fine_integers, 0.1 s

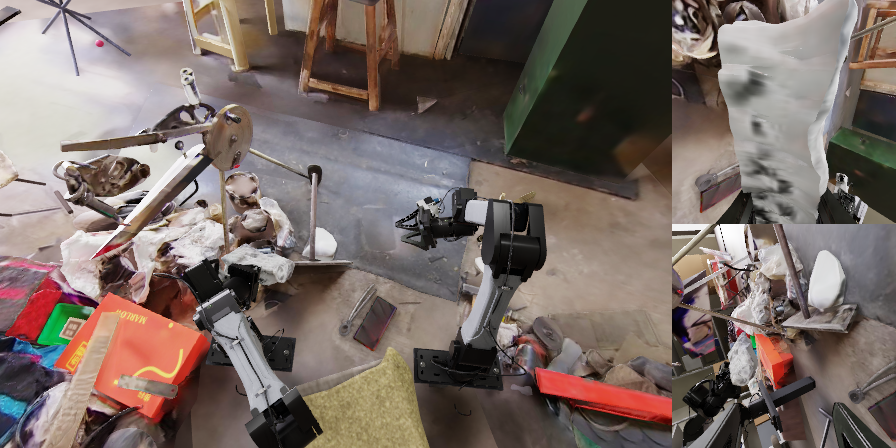R 354 -118 247, 5 91 -42, -15 -41 -90, 65. L 175 264 285, 72 -22 -66, 65 -13 75, 37. Camera -165 49 1137, 51 2 -86, 8 -100 2
35374,-11773,24691,-19966,1846,443,6519,17499,26359,28519,18625,14744,6118,3733

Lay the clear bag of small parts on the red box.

35356,-11772,24689,-19966,1846,443,6528,15846,29373,28804,18402,14435,7460,0
